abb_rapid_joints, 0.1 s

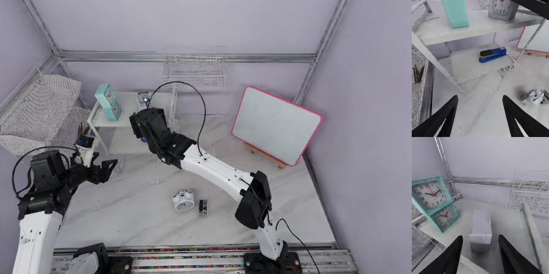R joints 57 118 121 -14 31 9, 406 145 375, 90 40 -18, 40 -92 -4, 59. L joints 14 49 54 -37 31 19, 282 281 279, 82 -33 -47, -38 -93 0, 75. Camera -124 -47 879, 64 -3 -77, -2 -100 1
T_ROB_R: MoveAbsJ [56.6,118.4,120.6,-13.8,31.2,9.0], vmax, fine, tool0;
T_ROB_R: g_MoveTo 58.8;
T_ROB_L: MoveAbsJ [13.7,49.1,53.8,-36.6,31.5,18.6], vmax, fine, tool0;
T_ROB_L: g_MoveTo 75.3;

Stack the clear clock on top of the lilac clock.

T_ROB_R: MoveAbsJ [56.6,107.7,113.9,-16.8,29.1,9.2], vmax, fine, tool0;
T_ROB_R: g_MoveTo 59.8;
T_ROB_L: MoveAbsJ [6.5,48.1,52.4,-35.3,24.4,14.1], vmax, fine, tool0;
T_ROB_L: g_MoveTo 80.2;
